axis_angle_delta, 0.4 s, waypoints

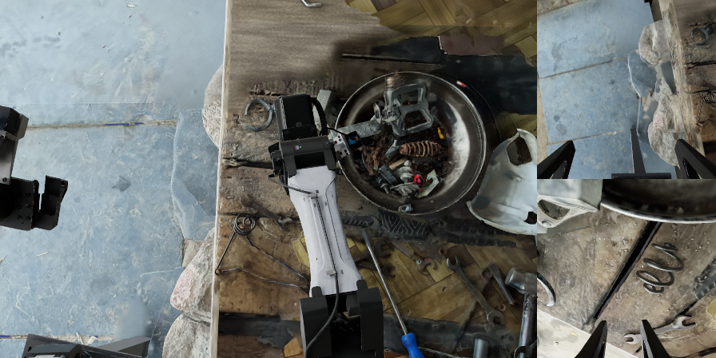R 418 -80 71, 15 6 -99, -80 -58 -15, 32. L 279 277 307, 46 1 -89, -1 -100 -2, 95. Camera 186 -79 1068, 20 4 -98, 19 -98 0

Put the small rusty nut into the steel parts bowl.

right position: -13.2 -8.0 -2.4; rotation: -0.35 0.94 0.00 9.0; gripper: 2.4
left position: 0.0 0.0 0.0
